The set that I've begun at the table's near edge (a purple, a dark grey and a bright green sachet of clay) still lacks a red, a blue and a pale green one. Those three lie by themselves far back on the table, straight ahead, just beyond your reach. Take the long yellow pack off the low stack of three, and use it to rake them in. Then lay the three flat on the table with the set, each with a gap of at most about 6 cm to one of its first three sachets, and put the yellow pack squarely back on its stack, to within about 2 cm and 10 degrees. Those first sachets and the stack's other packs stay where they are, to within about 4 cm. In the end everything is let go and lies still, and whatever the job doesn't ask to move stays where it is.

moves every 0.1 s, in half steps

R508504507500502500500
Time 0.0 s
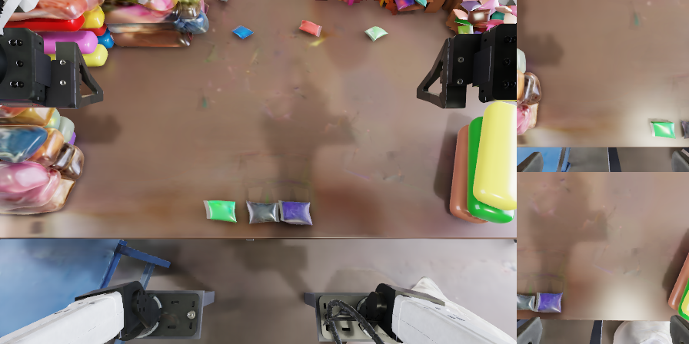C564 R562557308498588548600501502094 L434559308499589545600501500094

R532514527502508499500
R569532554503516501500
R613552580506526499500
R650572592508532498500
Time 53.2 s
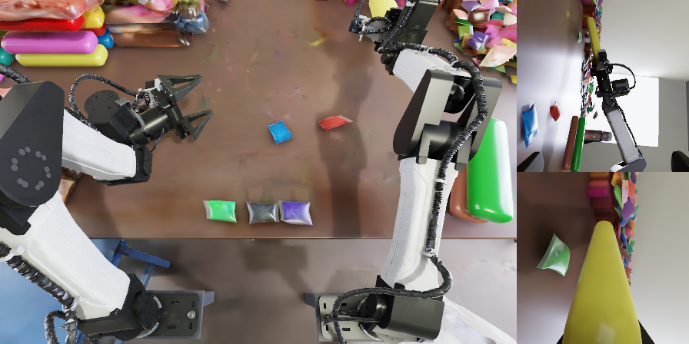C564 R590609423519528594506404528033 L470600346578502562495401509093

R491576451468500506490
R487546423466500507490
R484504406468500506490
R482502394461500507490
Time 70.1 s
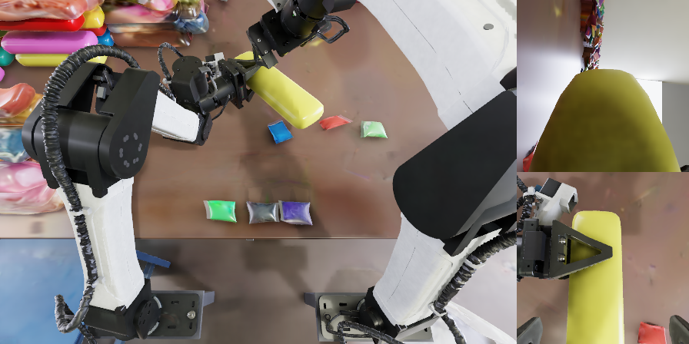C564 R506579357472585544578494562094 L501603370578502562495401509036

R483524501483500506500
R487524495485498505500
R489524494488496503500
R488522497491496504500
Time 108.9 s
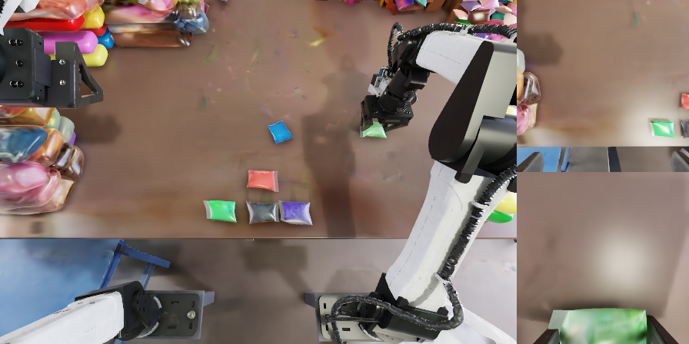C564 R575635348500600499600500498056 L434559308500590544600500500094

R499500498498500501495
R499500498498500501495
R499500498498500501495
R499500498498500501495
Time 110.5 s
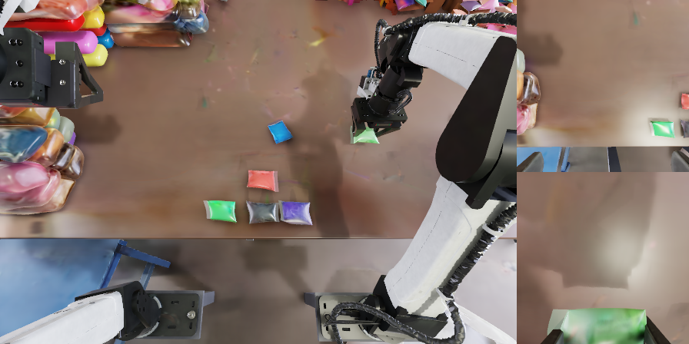C564 R563626336499600493600501502049 L434559308500590544600500500094

R452474476510506498500
R447472480514506498500
R437466472516506497500
R449462488519504498500
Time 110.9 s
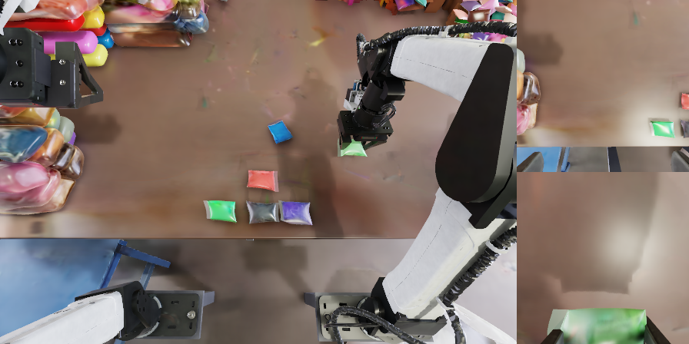C564 R554626328500600490600500503049 L434559308500590544600500500094

R448462491519506498500
R447470485519508498500
R436474470515508500500
R449472484515506500500
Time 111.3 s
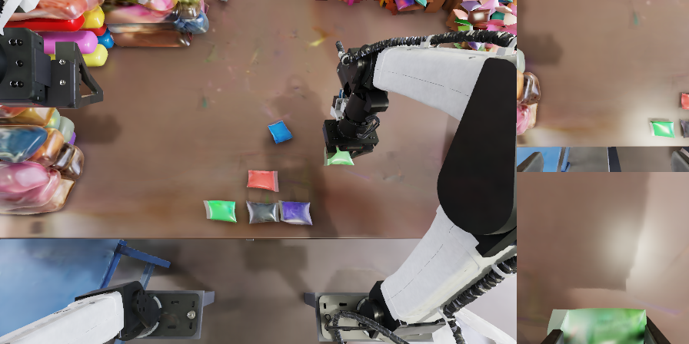C564 R545626321501600491600500504049 L434559308500590544600500500094

R449470488518506501500
R444472484518508501500
R438474471516506501500
R445472481516506501500
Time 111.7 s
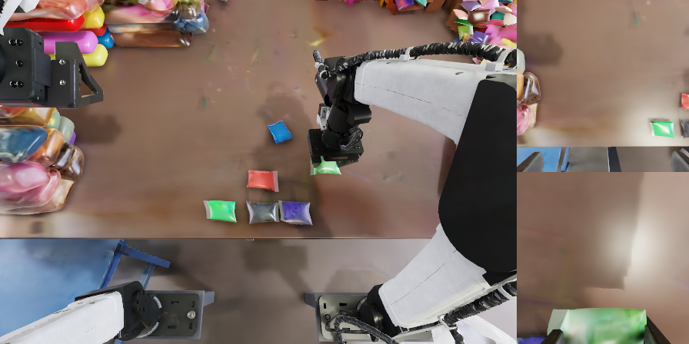C564 R536625315502600491600499505049 L434559308500590544600500500094

R454474490516508501500
R462476493516508501500
R464478492514508502500
R466476493514506502500
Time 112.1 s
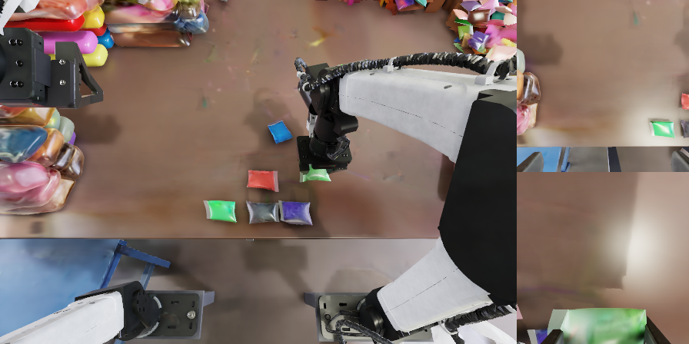C564 R531625311502600492600498504049 L434559308500590544600500500094

R471474500515506504500
R477476502515506504500
R477476504515506504500
R477476502515506504500
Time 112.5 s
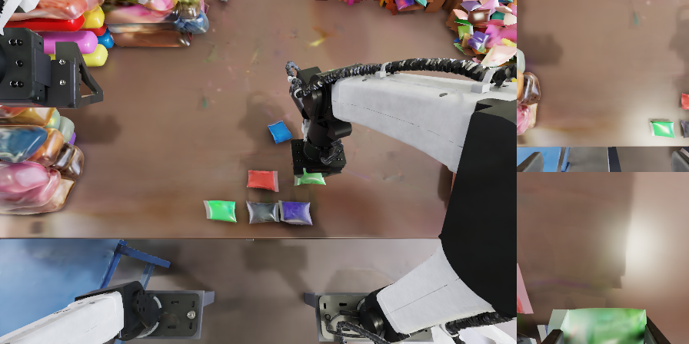C564 R528625309502600492600498504049 L434559308500590544600500500094

R477476504515504504500
R477476502514504502500
R484476507512504503500
R487478510512504503500
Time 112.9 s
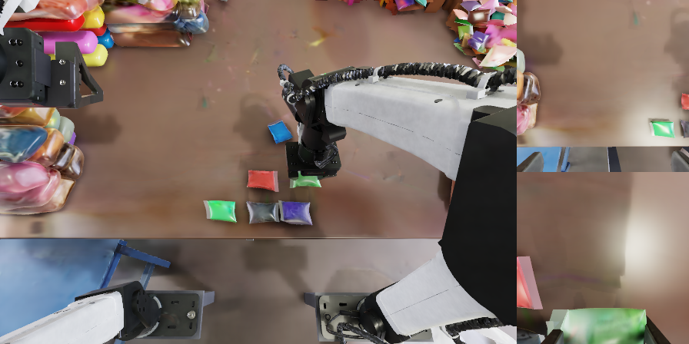C564 R525625308502600493600498504049 L434559308500590544600500500094

R492478512512506503500
R494478511512506503500
R494478511512504503500
R494478511512504503500
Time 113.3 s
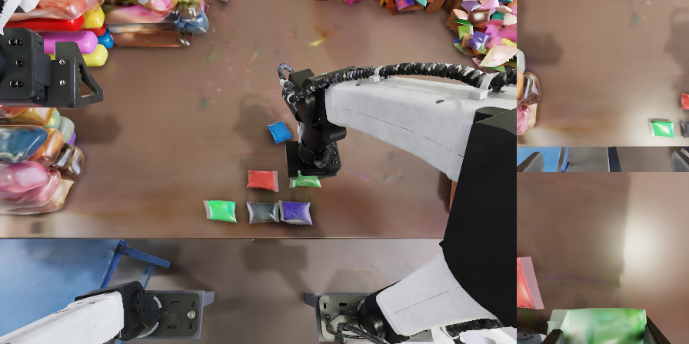C564 R525624308502600494600498503049 L434559308500590544600500500094

R494480511512502503500
R495488509510502502500
R498496505
hold
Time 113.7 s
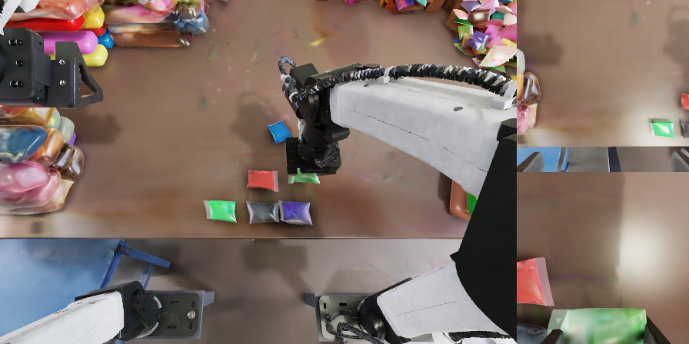C564 R524622309500600499600500501049 L434559308500590544600500500094

hold
hold
hold
hold
R501532497
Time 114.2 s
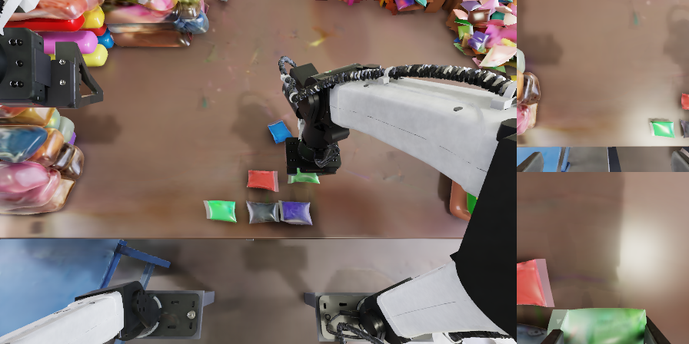C564 R524622309500600499600500501049 L434559308500590544600500500094

R501562497
R502560499
R497550508
R494542511
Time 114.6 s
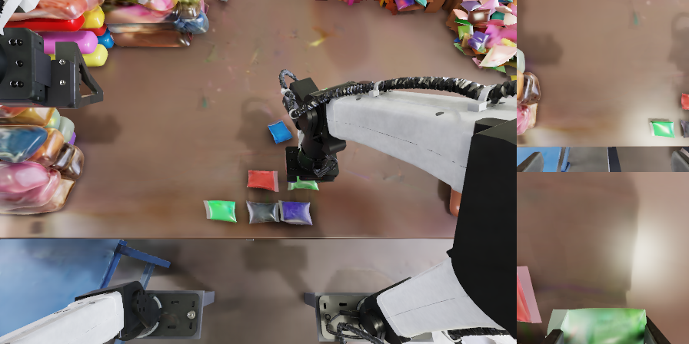C564 R525628308500600500600500501049 L434559308500590544600500500094

R497534508
R500528500
R502522499495500498519
R501520497495500498519
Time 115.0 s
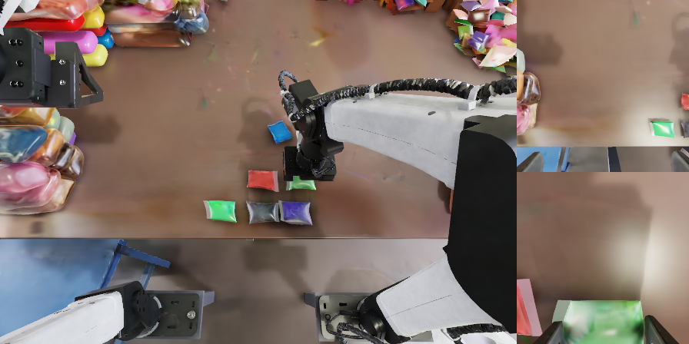C564 R524630309499600501600501501063 L434559308500590544600500500094

R503520497493500499511
R503520497492500497500
R503516497495500498500
R502508499
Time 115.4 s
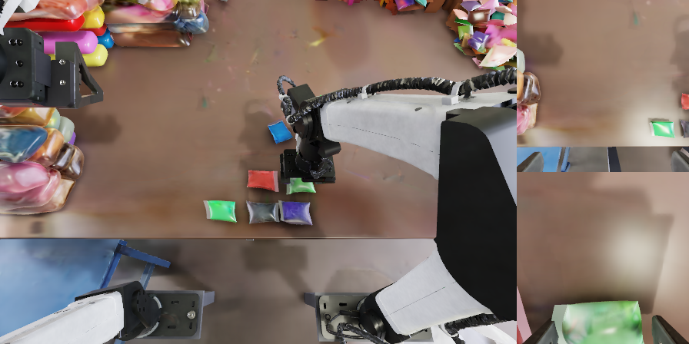C564 R524633309500600499600500501068 L434559308500590544600500500094

R499476503
R501454502
R493424523500492500513
R487398543500486500513
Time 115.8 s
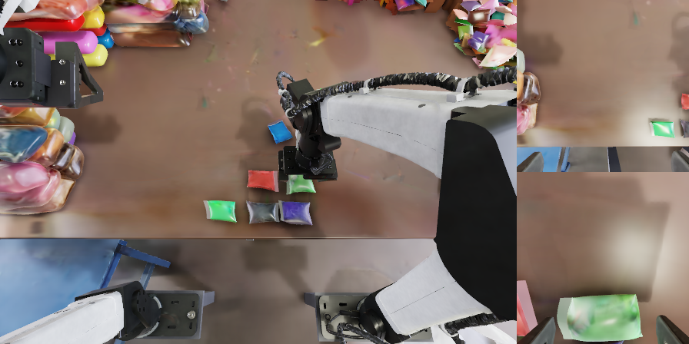C564 R523628311500600499600500502078 L434559308500590544600500500094

R478412567503476501507
R481452564497470497500
R486494552486466493500
R486506552486464493500
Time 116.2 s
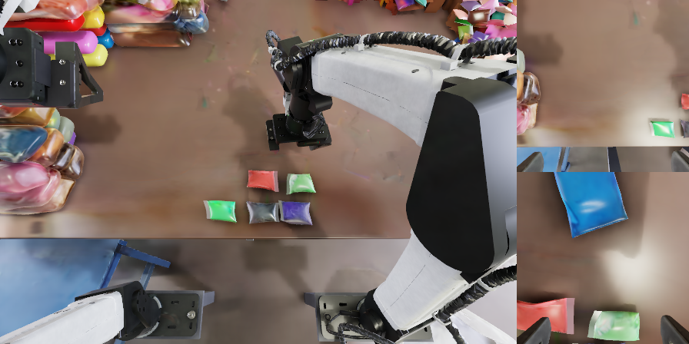C564 R518621325499600502599501514081 L434559308500590544600500500094

R484496562489464496500
R485486564495466498500
R493486543495474498500
R500490529492478497500
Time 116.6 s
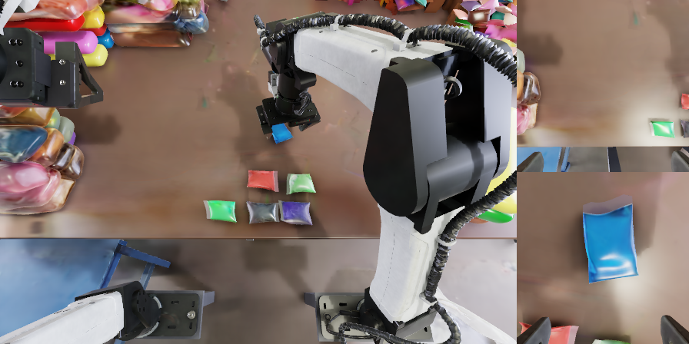C564 R513620336499600502596501528081 L434559308500590544600500500094

R504494523491480495500
R502494528494482496500
R504496523494484496500
R506494517494486496500
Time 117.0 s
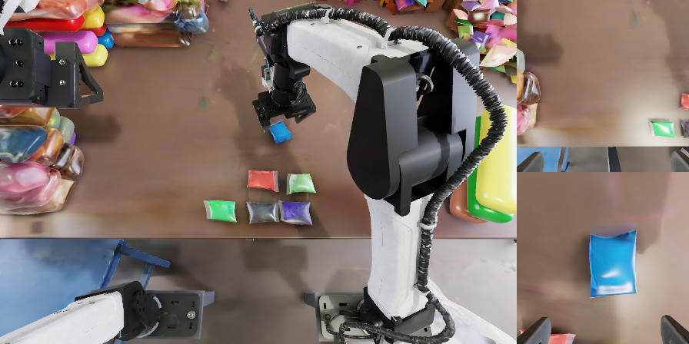C564 R512620341499600502594500535081 L434559308500590544600500500094

R507494515494488496500
R508494512494490496500
R509496509494490496500
R509496509494490496500
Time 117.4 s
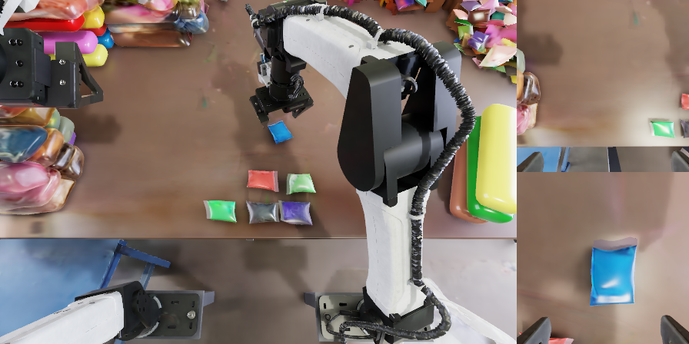C564 R510620344499600501592500539081 L434559308500590544600500500094

R510496508494490496500
R511498504494494496500
R513498499494496496500
R514498496494496496500
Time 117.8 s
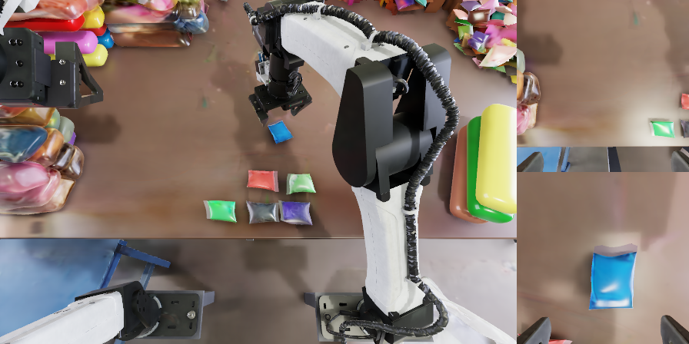C564 R510620346499600501591500541081 L434559308500590544600500500094

R514496496495496498500
R513496499
R513496499
R513498499
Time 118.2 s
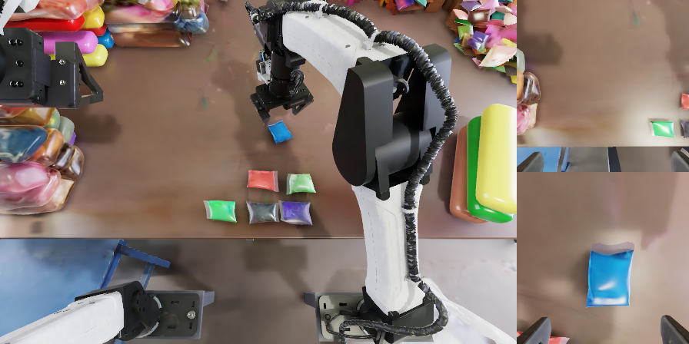C564 R511620346500600500591500542081 L434559308500590544600500500094

R507500497
R503500497
hold
hold
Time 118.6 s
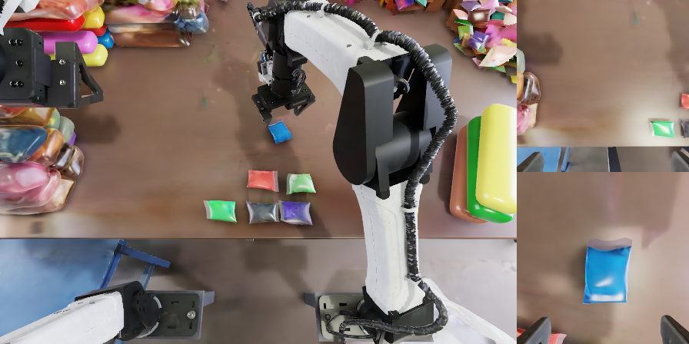C564 R512620345500600498590501543081 L434559308500590544600500500094

hold
R499530503
R500560504
R500562504
R499578507
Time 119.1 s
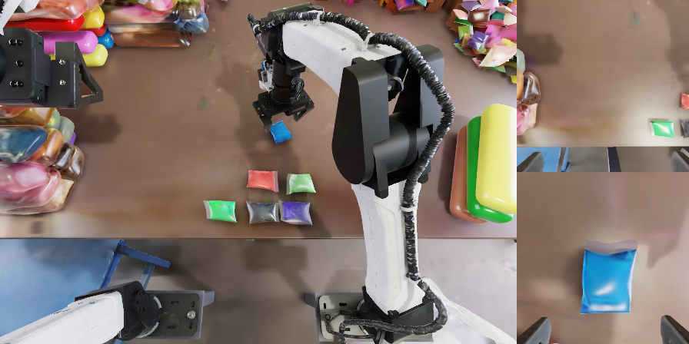C564 R512626344501600496590501543081 L434559308500590544600500500094

R498584514
R498568514505500502500
R498546514505500502500
R498522514507502501500
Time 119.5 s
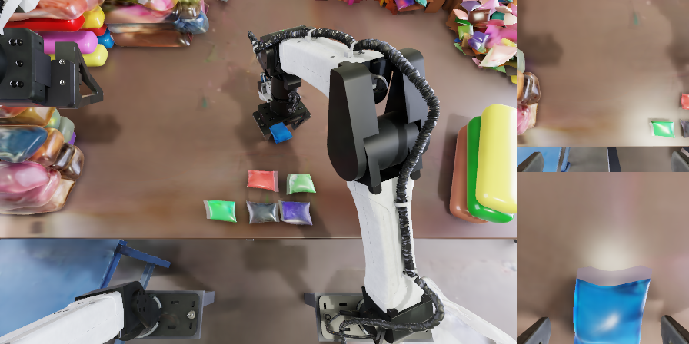C564 R512634345501600496590501543081 L434559308500590544600500500094

R499510512507502501495
R501508506505502502495
R500508504505502502495
R501506502503502501495
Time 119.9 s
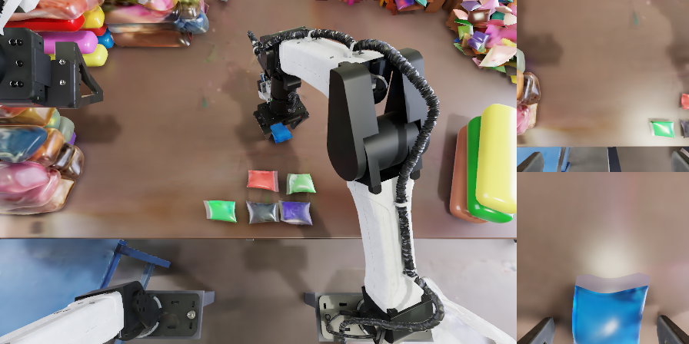C564 R512635346501600497590500543075 L434559308500590544600500500094

R502506499503502501495
R502506499501502502495
R502506499501502502495
R502506499500502500495
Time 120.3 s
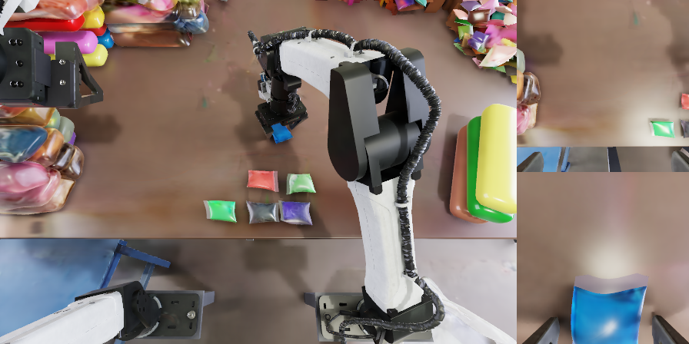C564 R512635346501600498590500543068 L434559308500590544600500500094

R501506497500500500495
R501506497500500500495
R501506497500500500495
R501506497500500500495
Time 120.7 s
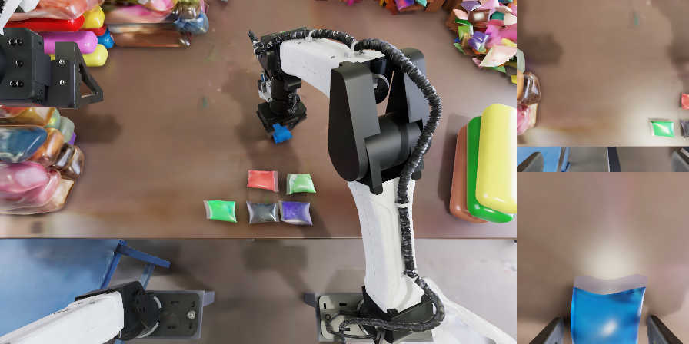C564 R512635346501600498590500543061 L434559308500590544600500500094

R503506497500500500495
R503506497500502500495
R501506497497502499495
R503506497497500499495
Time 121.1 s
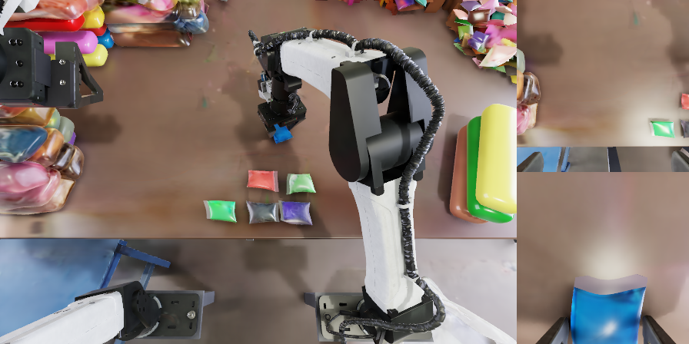C564 R512635346500600499590500543054 L434559308500590544600500500094

R501504497497500499495
R500504500500500500495
R502506499500500500495
R502506499500500500495
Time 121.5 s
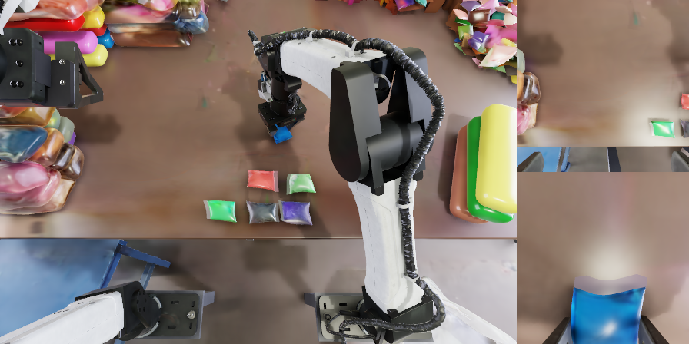C564 R512635346500600499590500543047 L434559308500590544600500500094

R501504497497500499495
R503506497497500499495
R503504497497500499495
R502504499497500499495
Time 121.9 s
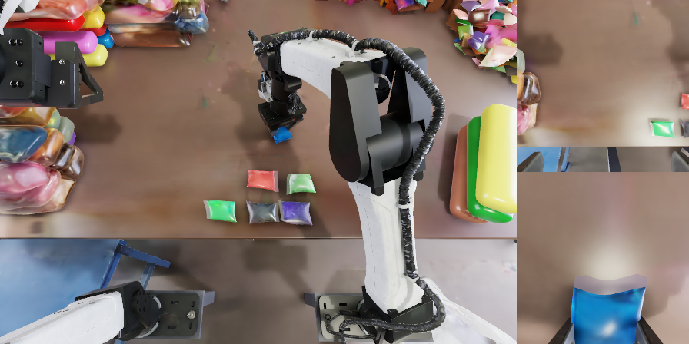C564 R512635346500600499590500543042 L434559308500590544600500500094

R501504497497500499495
R501506497497500499495
R502504499497500499509
R502482499
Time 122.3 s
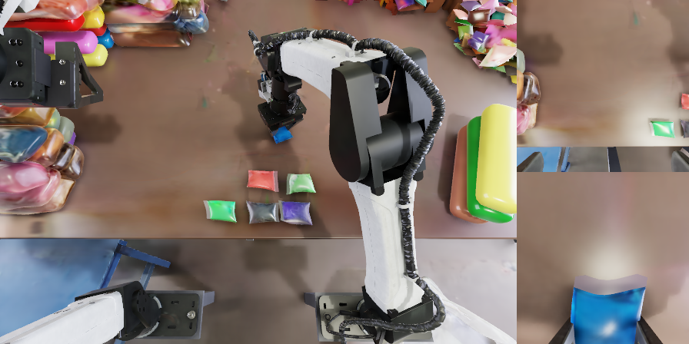C564 R512635346500600499590500543042 L434559308500590544600500500094

R502460499
R489432485497490499500
R475406474500478500500
R459418457500464500500
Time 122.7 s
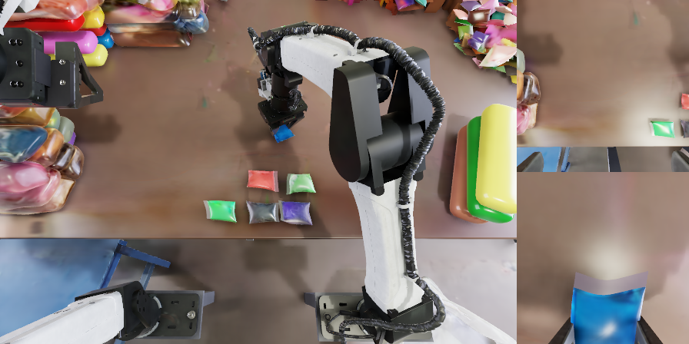C564 R512632344501600496589500546042 L434559308500590544600500500094

R445424446503454501500
R434428442506448504500
R436438437506444504500
R440448441506446504500
